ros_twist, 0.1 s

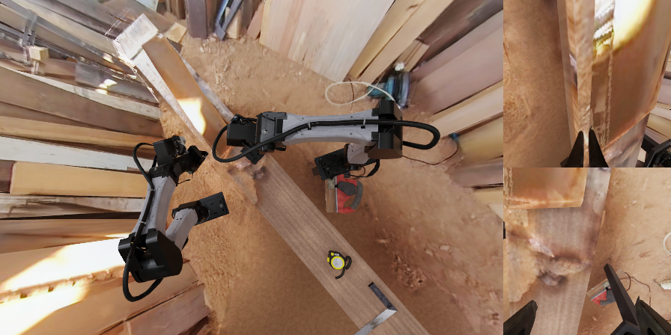R 156 -8 141, 17 9 -98, 51 -86 1, 91. L 216 213 39, 27 -47 -84, 30 -79 53, 3. Camera 0 1 850, 12 6 -99, -33 -94 -10

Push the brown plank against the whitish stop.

right_twist: {linear: {x: 0.000, y: 0.001, z: -0.004}, angular: {x: 0.00, y: 0.00, z: 0.00}}
right_gripper: {position: 0.091}
left_twist: {linear: {x: 0.000, y: 0.000, z: 0.000}, angular: {x: 0.02, y: -0.01, z: -0.03}}
left_gripper: {position: 0.003}
